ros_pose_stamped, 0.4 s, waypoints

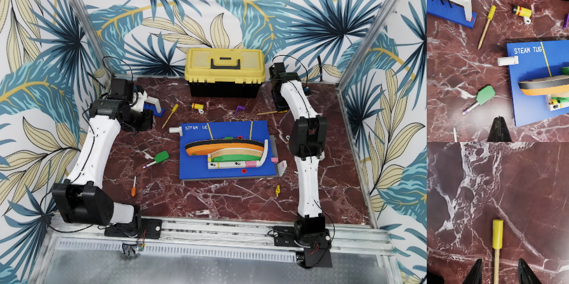R 544 -266 70, 28 -29 -91, -94 -26 -20, 35. L 312 258 224, 42 -23 -88, -2 -97 24, 0. Camera -179 10 979, 50 2 -87, 5 -100 1
right_pose: {position: {x: 0.5436, y: -0.2656, z: 0.0700}, orientation: {x: 0.766, y: -0.608, z: 0.204, w: 0.030}}
right_gripper: {position: 0.0350}
left_pose: {position: {x: 0.3124, y: 0.2579, z: 0.2244}, orientation: {x: 0.969, y: 0.015, z: 0.215, w: 0.121}}
left_gripper: {position: 0.0000}

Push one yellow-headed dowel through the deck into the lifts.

right_pose: {position: {x: 0.5511, y: -0.2730, z: 0.0383}, orientation: {x: 0.772, y: -0.604, z: 0.196, w: 0.021}}
left_pose: {position: {x: 0.3125, y: 0.2579, z: 0.2244}, orientation: {x: 0.969, y: 0.015, z: 0.215, w: 0.121}}
